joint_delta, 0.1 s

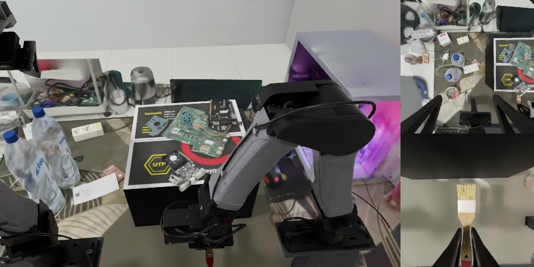R joints 90 109 44 -24 20 91, 52 -44 155, 33 1 -94, -2 -100 -1, 18. L joints 14 76 98 -83 6 12, 273 360 526, 47 2 -88, 1 -100 -2, 92. Camera -266 8 820, 73 -7 -68, -9 -100 0

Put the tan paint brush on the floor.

R504585469616503497494
